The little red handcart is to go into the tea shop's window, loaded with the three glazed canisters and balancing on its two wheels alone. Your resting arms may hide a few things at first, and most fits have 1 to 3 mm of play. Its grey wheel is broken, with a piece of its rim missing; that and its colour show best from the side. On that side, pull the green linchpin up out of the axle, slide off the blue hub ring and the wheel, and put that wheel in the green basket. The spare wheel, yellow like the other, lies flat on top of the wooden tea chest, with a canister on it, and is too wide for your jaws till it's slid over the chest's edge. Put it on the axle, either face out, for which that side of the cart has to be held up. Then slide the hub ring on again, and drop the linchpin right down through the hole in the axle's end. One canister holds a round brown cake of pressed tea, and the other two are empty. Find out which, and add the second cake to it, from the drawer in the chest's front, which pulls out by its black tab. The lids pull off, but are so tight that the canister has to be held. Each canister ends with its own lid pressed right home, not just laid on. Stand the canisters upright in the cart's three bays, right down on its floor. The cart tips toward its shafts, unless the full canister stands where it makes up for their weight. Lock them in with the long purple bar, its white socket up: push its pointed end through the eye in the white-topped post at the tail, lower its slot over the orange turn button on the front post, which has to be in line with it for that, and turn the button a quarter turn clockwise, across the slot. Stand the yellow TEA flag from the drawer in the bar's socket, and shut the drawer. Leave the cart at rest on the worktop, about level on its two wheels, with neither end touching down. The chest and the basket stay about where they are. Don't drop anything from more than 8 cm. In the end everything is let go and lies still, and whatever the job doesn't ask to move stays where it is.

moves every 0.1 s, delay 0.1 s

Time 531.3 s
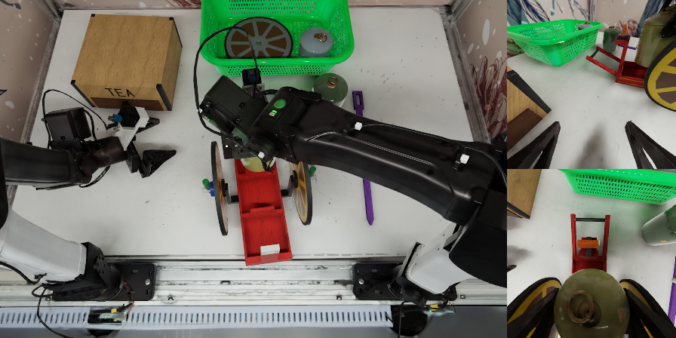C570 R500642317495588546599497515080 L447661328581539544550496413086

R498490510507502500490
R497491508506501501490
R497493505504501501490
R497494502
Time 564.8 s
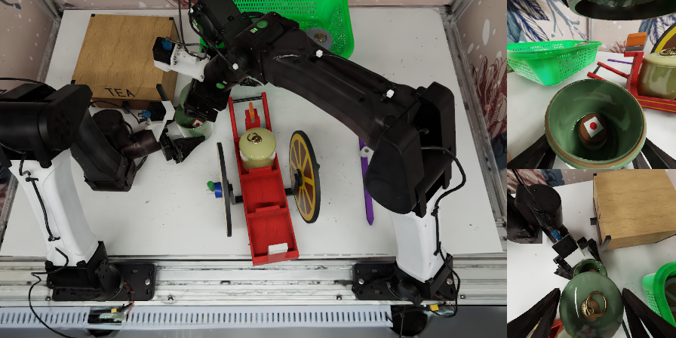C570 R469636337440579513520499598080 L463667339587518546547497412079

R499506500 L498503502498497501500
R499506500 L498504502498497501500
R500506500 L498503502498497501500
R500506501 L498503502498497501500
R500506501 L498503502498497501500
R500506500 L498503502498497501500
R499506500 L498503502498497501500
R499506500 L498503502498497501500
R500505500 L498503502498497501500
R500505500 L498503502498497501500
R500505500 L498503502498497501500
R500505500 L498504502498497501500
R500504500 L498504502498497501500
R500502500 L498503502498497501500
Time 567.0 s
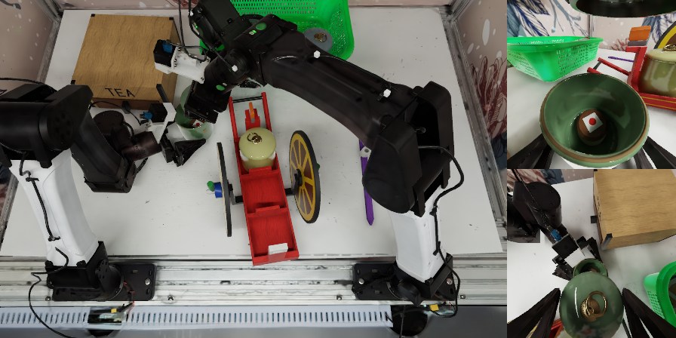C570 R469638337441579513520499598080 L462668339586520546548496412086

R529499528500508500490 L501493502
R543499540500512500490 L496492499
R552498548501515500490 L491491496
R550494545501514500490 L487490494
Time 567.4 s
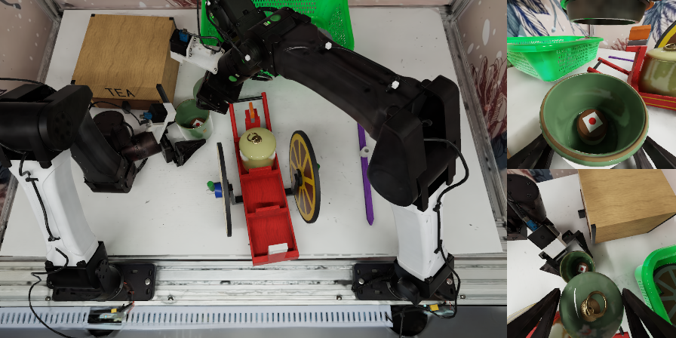C570 R477639346443580517528500596080 L462668338586521547549496413086

R544490540502512501490 L484489493
R535489533502510501490 L477486489499500504500
R528488527502508501490 L471484484497501509500
R515488517502505501490 L461480483494497513500
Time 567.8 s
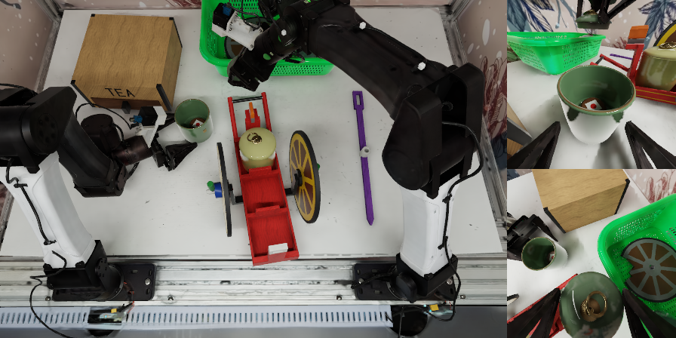C570 R493640359446580525543501590080 L456668335584525549552492415086

R506489509 L458478484495494516500
R500493502 L458484490492484514460
R498495499 L458491498490473511460
R498495500 L458495507490464509472
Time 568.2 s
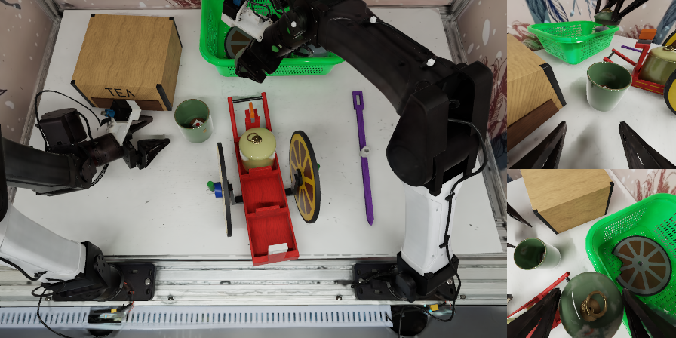C570 R496639363446580528545500589080 L441662331572540556564492423058

R498495500 L454489518492458509493
R498495500 L449480527496454509500
R499497499 L447474531498452510500
R499500498 L452475529499455508500
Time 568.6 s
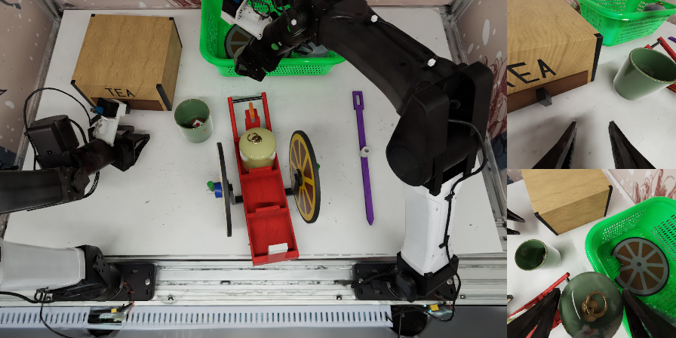C570 R496637363446579528545499589080 L429663331542557570589490455041

R499501498 L455475527500459507500
L466473525505471506500
L477470523509482504500
L488469521512491503500
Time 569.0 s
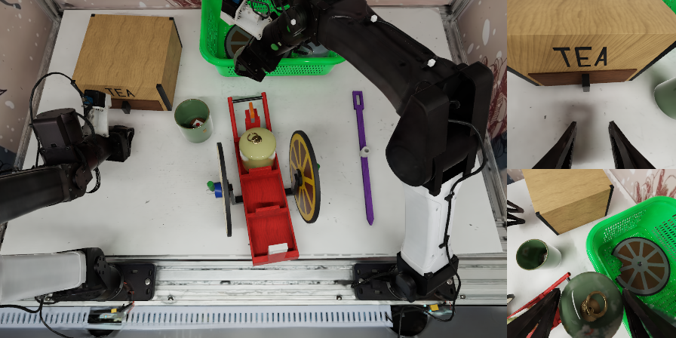C570 R496637363446580528545500589080 L419665332512568572599495489041

L494467521513496502500
L497465523514498502500
L499465523515500502500
L499467522514500502500
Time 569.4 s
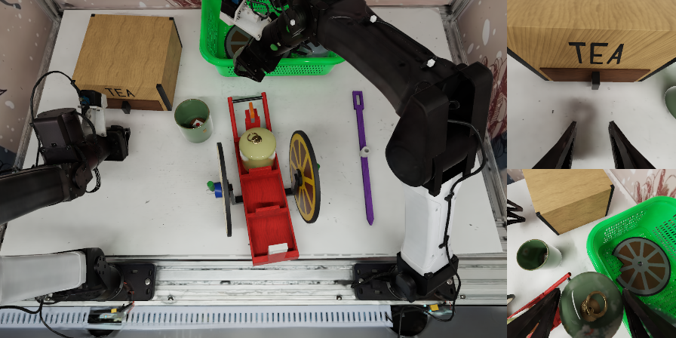C570 R495637362446580528545500589080 L417665332507570571600496495041

L499475517511500501500
L500484511508500501500
L500491506505501500500
L500496503
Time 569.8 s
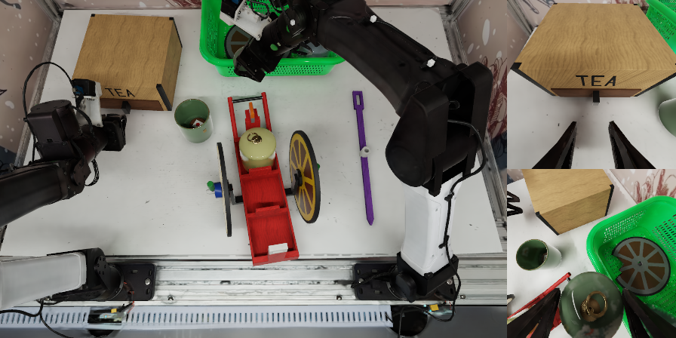C570 R496637362446580528545499589080 L417658337506562578600497495041

hold
hold
L501502498
L501502498
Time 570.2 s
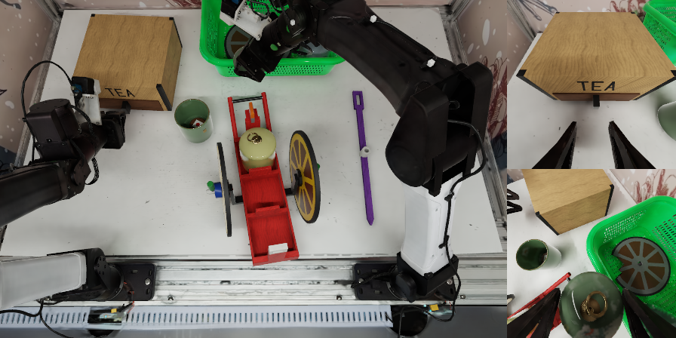C570 R496637362446580528545499589080 L417657338506560580600498495041

L502502498
L501502498
L501502498
L500503498
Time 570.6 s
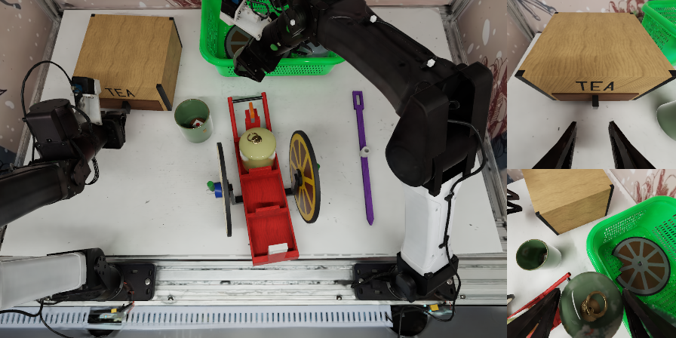C570 R496637362446580528545499589080 L417656338506560580600497494041

L500502498
L500502498
L500502498
L500503498
L500503498
L500503498
L502512506
L504519513
L504521515
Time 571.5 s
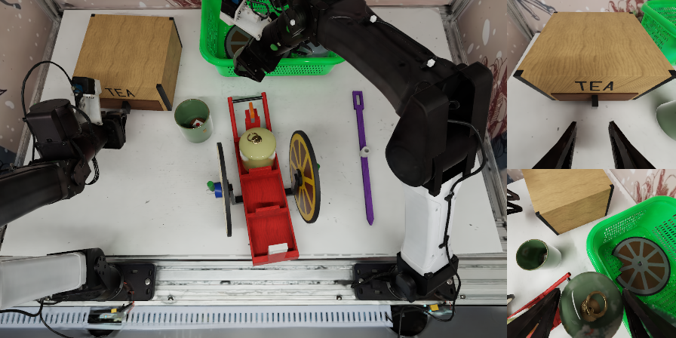C570 R496637362446580528545499589080 L417657338507560580600497494041

L503515519
L500503524505498501500
L499499526506497501500
L499500524506497501500
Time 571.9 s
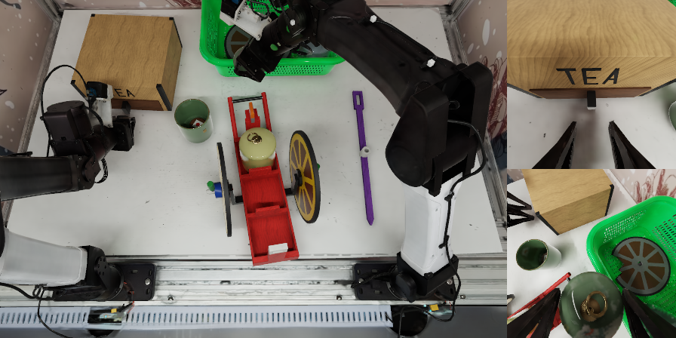C570 R496637362446580528545499589080 L419666340508564577600497492041

L499499518505497500500
L498499516504497500500
L498498516504498500500
L499499517503498499500
